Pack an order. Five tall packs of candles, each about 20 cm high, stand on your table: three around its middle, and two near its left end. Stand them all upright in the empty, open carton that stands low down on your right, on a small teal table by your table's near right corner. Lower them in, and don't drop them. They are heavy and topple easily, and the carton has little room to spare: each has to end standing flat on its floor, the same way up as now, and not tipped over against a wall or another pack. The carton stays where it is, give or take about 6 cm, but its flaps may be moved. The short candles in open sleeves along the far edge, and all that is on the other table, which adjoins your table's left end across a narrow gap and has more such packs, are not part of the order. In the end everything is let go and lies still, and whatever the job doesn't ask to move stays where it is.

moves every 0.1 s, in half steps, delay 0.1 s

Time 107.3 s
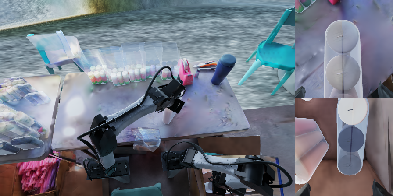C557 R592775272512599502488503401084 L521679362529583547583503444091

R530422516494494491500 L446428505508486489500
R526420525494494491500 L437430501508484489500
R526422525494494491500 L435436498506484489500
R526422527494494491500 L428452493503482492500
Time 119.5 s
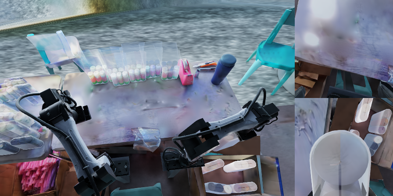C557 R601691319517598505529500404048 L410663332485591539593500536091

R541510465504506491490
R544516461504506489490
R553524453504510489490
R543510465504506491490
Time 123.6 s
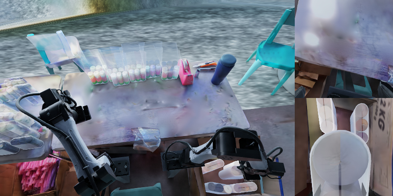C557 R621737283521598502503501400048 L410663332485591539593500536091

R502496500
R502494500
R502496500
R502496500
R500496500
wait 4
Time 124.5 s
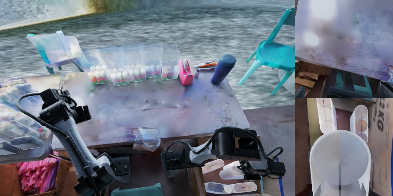C557 R621737283522598501503501400048 L410663332485591539593500536091

hold
R500518502500500502490
R502532502499500504490
R487560504500500510490
R468588506501502516490
R458586507501502518490
R446590508500502520490
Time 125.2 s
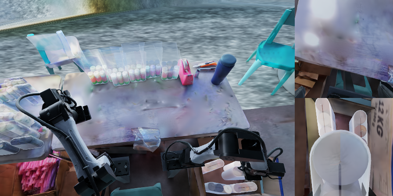C557 R624740283525597501503500400048 L410663332485591539593500536091

R441594510500502520490
R448610509501502518490
R446622508500502520490
R448628509500502520490
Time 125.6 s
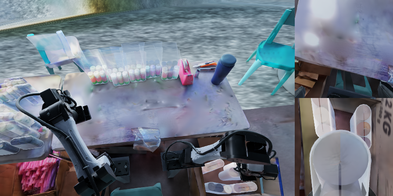C557 R623750283524597501503500400048 L410663332485591539593500536091

R450628507501502518490
R450602507501502516490
R452598508501502516490
R458602507499500514490
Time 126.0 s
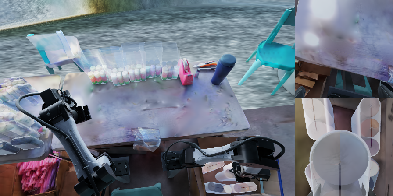C557 R623765283523597501503500400048 L410663332485591539593500536091

R462592505500500512490
R456596506501500514490
R456600506499502514490
R460592507500502512490
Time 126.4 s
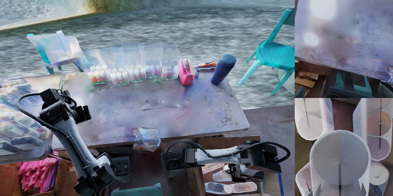C557 R622776283523597501503501400048 L410663332485591539593500536091

R456586506500502512490
R452580508499500514490
R452580508499500514490
R450566507499500514490
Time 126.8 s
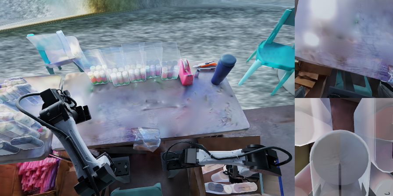C557 R623786283523597501503501400048 L410663332485591539593500536091

R450560507499502514490
R450554507500502512490
R452554508500500512490
R450550507499500514490
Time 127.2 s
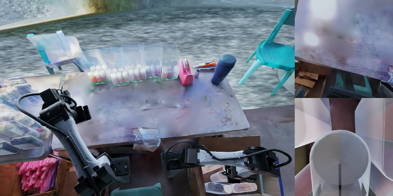C557 R623791283523597501503501400048 L410663332485591539593500536091

R446546508499500514490
R446546508499500514490
R446548508499500514490
R446548508499500514490
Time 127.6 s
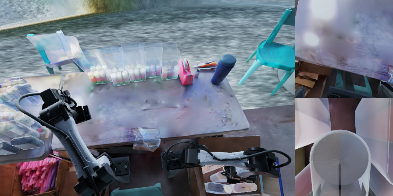C557 R623794283523597501503501400048 L410663332485591539593500536091

R446544508499500514490
R446538508499500514490
R446534508499500514514
R446532508499500514513
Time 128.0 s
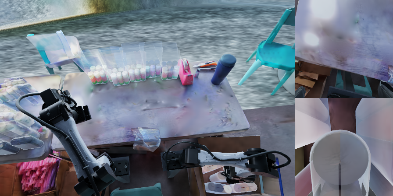C557 R623795283523597501503501400048 L410663332485591539593500536091

R446532508499500514512
R437534511501500516500
R437534511501500516500
R443526510501500514500
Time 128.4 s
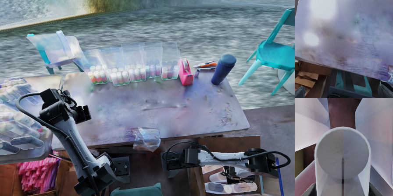C557 R622797283523597501503500400060 L410663332485591539593500536091

R464514506500500510500
R485504503
R493502503
R493502503
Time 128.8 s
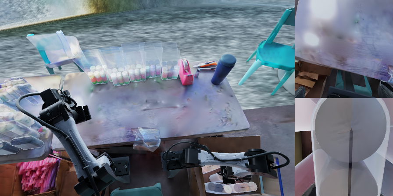C557 R617799284519598501503500400060 L410663332485591539593500536091

R493502503
R493502503
R494502501
R496502501
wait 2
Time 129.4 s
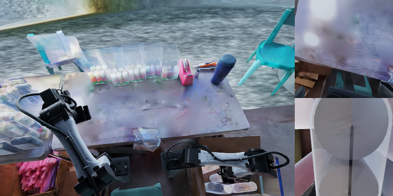C557 R617799284518598501503500400060 L410663332485591539593500536091

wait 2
R500486500
R502472500
R506444501
R516416499
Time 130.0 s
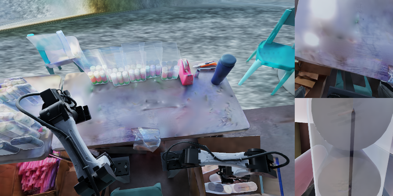C557 R614799284515599500503500400061 L410663332485591539593500536091

R533388498502500490500
R543372498501500486500
R547362496501500482500
R545360496501500482500
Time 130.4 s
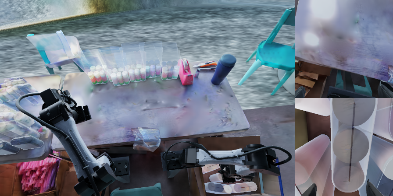C557 R611784284511599501503501400061 L410663332485591539593500536091

R537362497501502486531
R537362497501502486531
R537362497499502484515
R535362496499500484500
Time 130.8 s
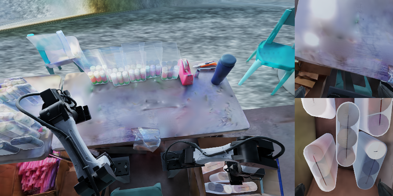C557 R613764284511599501503501400091 L410663332485591539593500536091

R533402496499500484500
R540440495499500484500
R537468497501500486500
R535474496500500488500
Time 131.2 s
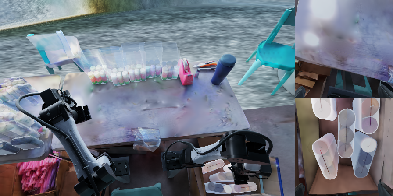C557 R613753285512599501503501400091 L410663332485591539593500536091

R537472497501500486500
R537472497501500486500
R531474496500500488500
R525480496500500490500
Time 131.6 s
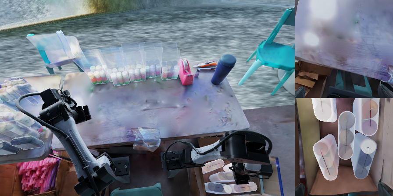C557 R615751285514599502503501400091 L410663332485591539593500536091

R515488497499500494500
R505496497
hold
hold
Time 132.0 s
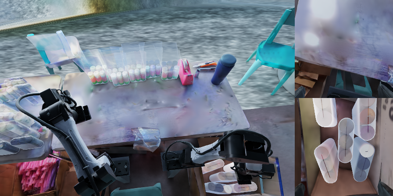C557 R617749284517599502503501400091 L410663332485591539593500536091

hold
hold
hold
hold
hold
